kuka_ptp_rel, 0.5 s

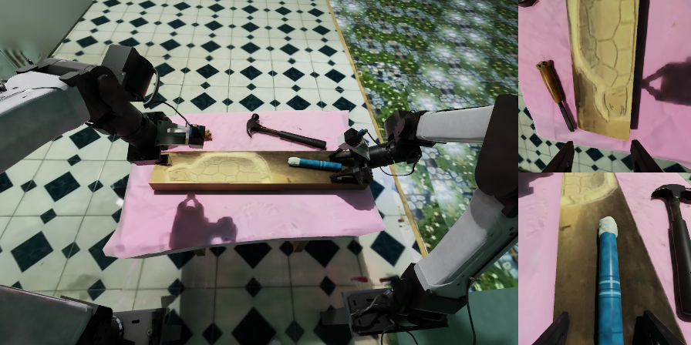R joints -13 111 65 -45 -54 -92, 348 -240 54, 17 79 -59, 98 -20 1, 69. L joints -16 92 79 -58 5 77, 341 185 152, 28 -18 -94, -95 5 -29, 51. Camera -8 21 583, 55 -8 -83, -8 -100 4

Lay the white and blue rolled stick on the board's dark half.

R: PTP_REL {A1 -0.12, A2 -1.30, A3 1.87, A4 -2.70, A5 -0.32, A6 -0.74}
R: GRIP(72.0)
L: GRIP(52.2)
